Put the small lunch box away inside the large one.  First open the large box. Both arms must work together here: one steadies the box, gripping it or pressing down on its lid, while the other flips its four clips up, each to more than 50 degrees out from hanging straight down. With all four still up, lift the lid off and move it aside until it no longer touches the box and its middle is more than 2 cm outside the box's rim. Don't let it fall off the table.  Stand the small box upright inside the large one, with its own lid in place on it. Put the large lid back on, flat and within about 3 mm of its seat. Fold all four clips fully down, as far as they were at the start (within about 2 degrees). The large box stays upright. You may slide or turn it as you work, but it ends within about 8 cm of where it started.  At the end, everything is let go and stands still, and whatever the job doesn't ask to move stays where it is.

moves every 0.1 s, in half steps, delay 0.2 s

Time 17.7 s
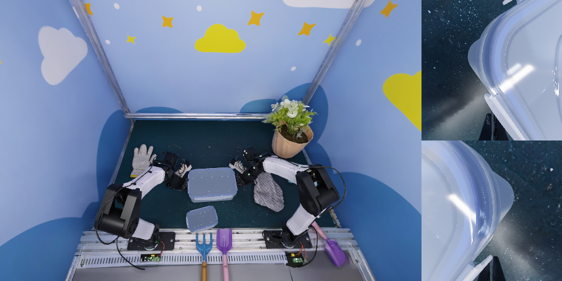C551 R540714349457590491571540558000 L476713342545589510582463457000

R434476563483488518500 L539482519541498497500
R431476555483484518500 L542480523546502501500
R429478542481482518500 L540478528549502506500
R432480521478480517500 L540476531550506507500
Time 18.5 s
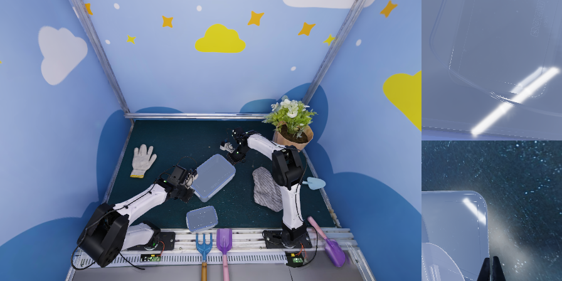C551 R529713379456589488568542561000 L482714335535589529580488441000

R480492458475490509500 L505490497516502499500
R509494470476492504500 L474490479507496500500
R531494492480494499500 L450494457501496504500
R537460512495504489500 L451472444481498515500
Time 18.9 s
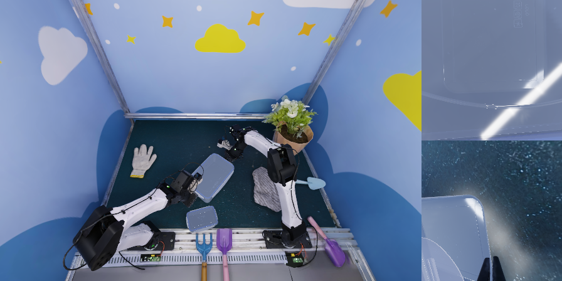C551 R527713380455587483564545562000 L484713332535588532576494435000

R542428516507512481500 L457456435462502525500
R531398511507536478500 L490444456448496501500
R518372509508556480500 L515440476443488473500
R499364513511574491500 L510458479438478457500
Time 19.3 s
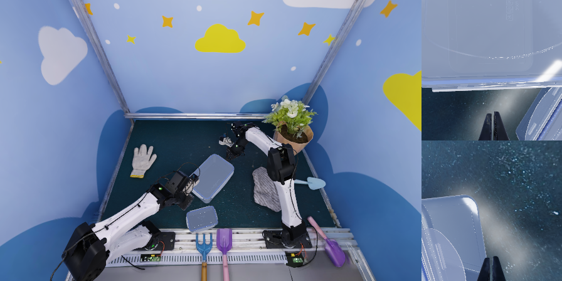C551 R530709384458589485568542560000 L481705327534590527576491435000

R483372514514582500500 L511456481440472449500
R460406498514586510500 L514450486444470444500
R447438485511588517500 L517446489446468440500
R435466467504588524500 L515448490449468438500
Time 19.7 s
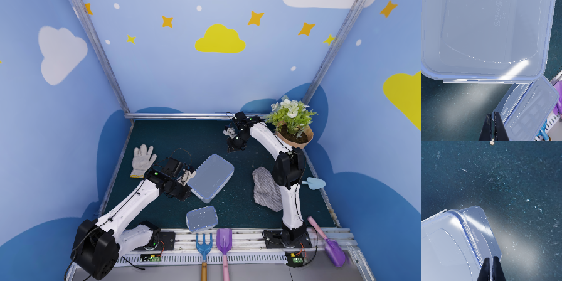C551 R528689386460591508587535535000 L481696327551586506578457454000

R425474463504588531500 L513448491452466436500
R423476460501588538500 L511446498460466433500
R424472462503588544500 L508448502466468434500
R426470460500586548500 L502464499470470443500
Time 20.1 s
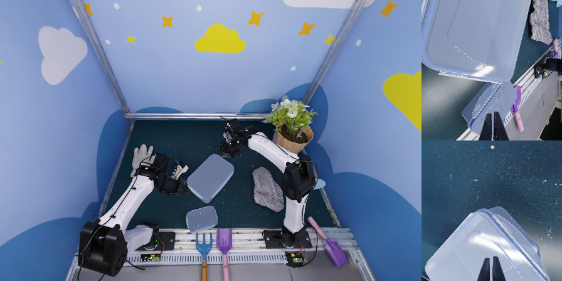C551 R519689376459589520591541505000 L482689327571570503569431476000

R427472459497584550500 L497474499475474452500
R440474463495572547500 L493488497478480464500
R452478467492560542500 L491498497482484473500
R471482478493546533500 L494502499488490486500
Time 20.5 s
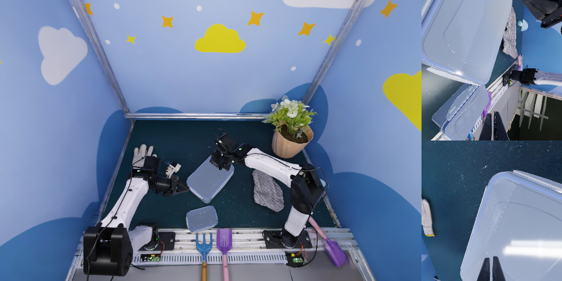C551 R506691363454582533577556469000 L480684328587549508549413498000

R483484485495536525500 L496506501492494496500
R493486493497522514500 L498506501493496497500
R498486497498514508500 L497506499496496498500
R503484501501508504500 L498506501496496498500
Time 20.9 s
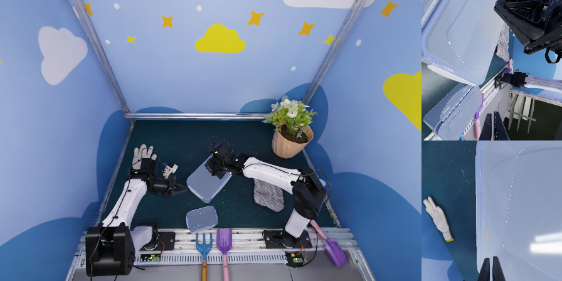C551 R502692359451579536565561454000 L480683328589545510545411502000

R504484502502506503500 L497506499496496498500
R504484502 L499506498494496499500
R504484502 L499506498494498499500
R504484502 L499506498494498499500
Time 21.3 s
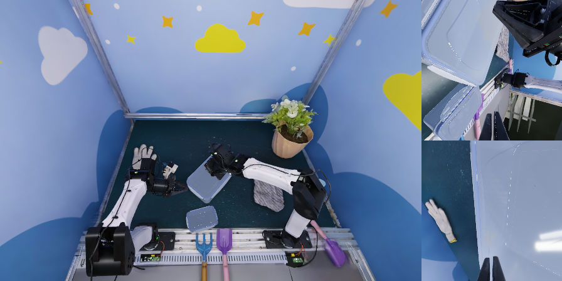C551 R501692358451579536562561451000 L480683329589545510545411502000

R504484502 L499506498494498499500
R504484502 L499506498494498499500
R504486502 L499506498494498499500
R503492501 L499506498496498498500
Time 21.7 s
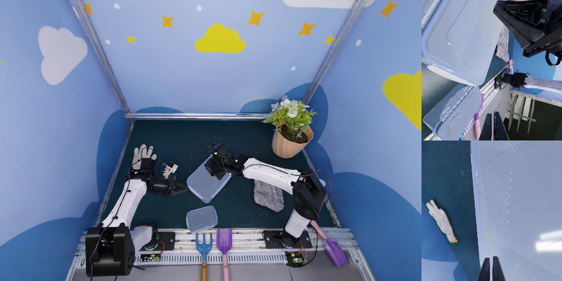C551 R501691358451579537561562451000 L480683329589545510545411502000

L499506498494498499500
R500504500 L499506498494498499500
R500504500 L499506498496498498500
R500504500 L499506498494498499500
